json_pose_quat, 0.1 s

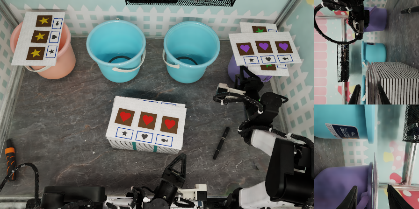R 450 -340 180, 99 16 -6, 6 -1 100, 44. L 147 -114 145, 89 -46 0, 0 0 -100, 19. Camera 3 -1 873, 42 -4 -91, -1 -100 5
{"right": {"position": [0.450, -0.340, 0.180], "rotation": [0.441, 0.475, 0.549, 0.527], "gripper": 0.044}, "left": {"position": [0.147, -0.114, 0.145], "rotation": [0.367, -0.365, 0.604, -0.606], "gripper": 0.019}}

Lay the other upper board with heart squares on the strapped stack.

{"right": {"position": [0.466, -0.336, 0.189], "rotation": [0.461, 0.459, 0.537, 0.537]}, "left": {"position": [0.142, -0.108, 0.145], "rotation": [0.322, -0.430, 0.561, -0.630], "gripper": 0.020}}
